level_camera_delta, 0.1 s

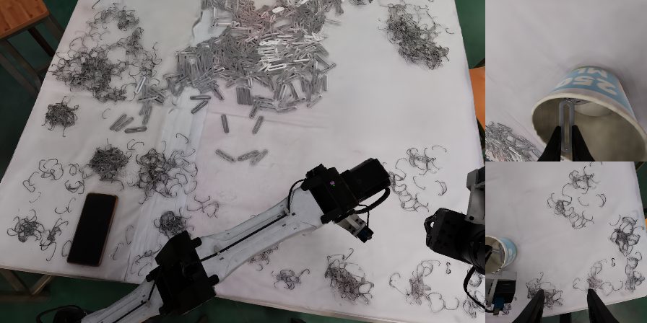R 356 541 84, 13 92 38, 94 0 -33, 45. L 185 688 177, 16 94 29, -67 32 -67, 12. Camera 761, 1 93 35, 100 -1 0

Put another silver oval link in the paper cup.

R500500500500500500499 L499522500498500503515
